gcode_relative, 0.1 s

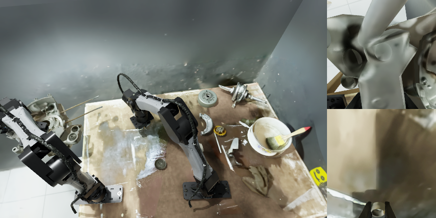R 320 45 13, 0 0 -100, 50 -87 0, 17. L 183 450 158, 0 14 -99, 99 -10 -1, 47. Camera -177 -31 922, 55 -3 -83, -4 -100 1

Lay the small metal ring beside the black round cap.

T1 G91 G1 X0.0 Y0.2 Z4.5 A0.0 B0.0 C0.0 S0.0
T2 G91 G1 X0.0 Y0.0 Z0.0 A0.0 B0.0 C0.0 S1.9
